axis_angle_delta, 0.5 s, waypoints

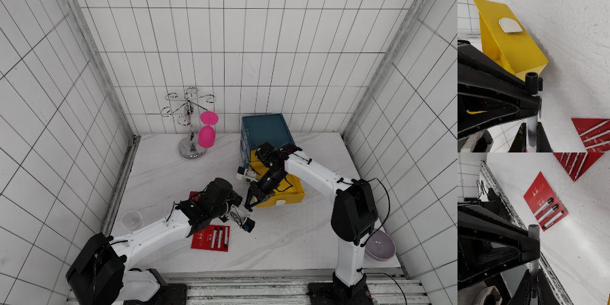R 252 -6 170, -39 59 -71, 48 -52 -70, 9. L 272 28 170, 53 -56 -63, -43 46 -77, 9. Camera -125 73 906, 64 -1 -77, -1 -100 1

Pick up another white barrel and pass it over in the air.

right position: 0.1 0.0 0.0; gripper: 0.0
left position: 0.0 0.2 0.0; rotation: 0.35 -0.70 0.62 0.2; gripper: 2.0
